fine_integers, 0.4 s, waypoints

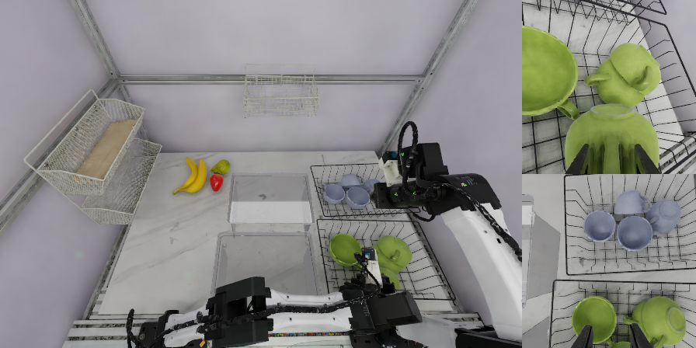R 297 -285 272, 51 0 -86, 0 -100 -1, 30. L 126 -280 117, 62 -53 -58, -27 -84 48, 33. Camera -55 59 796, 64 -1 -76, -1 -100 1
29709,-28546,27174,-30218,68,-8360,3038,12570,-28036,11680,23788,-1020,9605,3283

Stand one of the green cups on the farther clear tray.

29721,-28557,27183,-30211,61,-8361,3011,12638,-28281,12033,23632,-968,9437,3324
